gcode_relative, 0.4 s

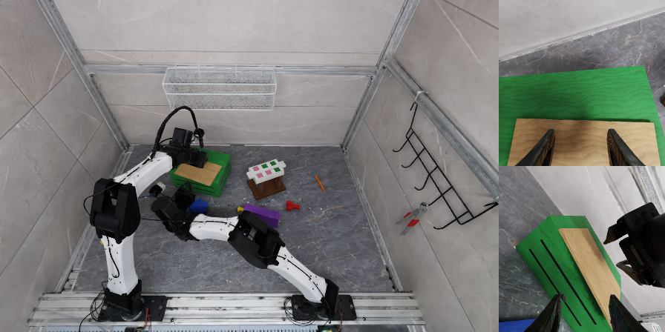R 389 186 127, 98 3 -21, 19 -59 79, 44. L 533 140 145, 62 -25 -74, -36 -93 0, 50. Camera -138 -54 877, 65 -1 -76, -1 -100 1

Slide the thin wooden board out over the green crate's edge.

T2 G91 G1 X-0.3 Y-0.8 Z-0.5 A0.0 B0.2 C0.0 S50.2
